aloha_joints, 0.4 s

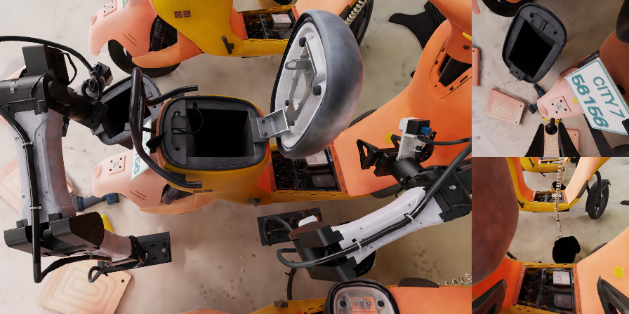R joints -74 68 77 -77 -53 -60, 191 -432 737, 84 0 -55, -2 -100 -3, 92. L joints 3 102 111 -82 5 37, 382 267 677, 30 -7 -95, -55 -83 -11, 12. Camera 51 2 1321, 24 -11 -96, -15 -98 8
[0.051, 1.784, 1.936, -1.423, 0.094, 0.645, 0.13, -1.285, 1.190, 1.352, -1.342, -0.926, -1.048, 1.00]

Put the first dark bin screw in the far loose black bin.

[0.099, 2.083, 2.063, -1.278, 0.111, 0.895, 0.06, -1.285, 1.190, 1.352, -1.342, -0.926, -1.048, 1.00]
